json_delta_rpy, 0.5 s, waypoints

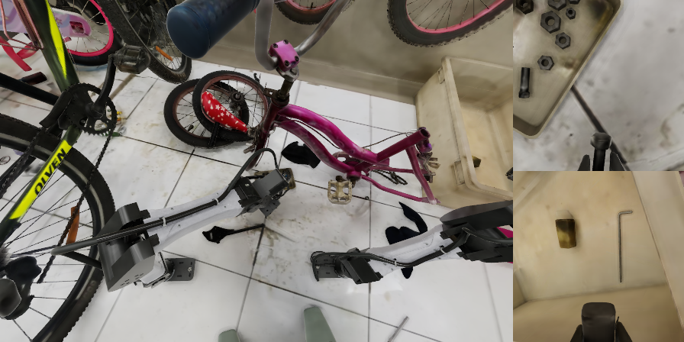R 252 -775 252, 27 -49 -83, -64 55 -53, 19. L 226 -58 77, 20 -32 -93, -76 -64 6, 12. Camera 50 -2 715, 42 -2 -91, -2 -100 1

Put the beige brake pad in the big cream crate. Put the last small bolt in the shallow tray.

{"right": {"position": {"x": 48.5, "y": -57.1, "z": -49.2}, "rotation": {"roll": -6.6, "pitch": 3.6, "yaw": 11.0}, "grip": 0.00}, "left": {"position": {"x": 90.1, "y": -25.7, "z": -10.6}, "rotation": {"roll": 2.7, "pitch": -0.8, "yaw": 18.4}, "grip": 0.00}}
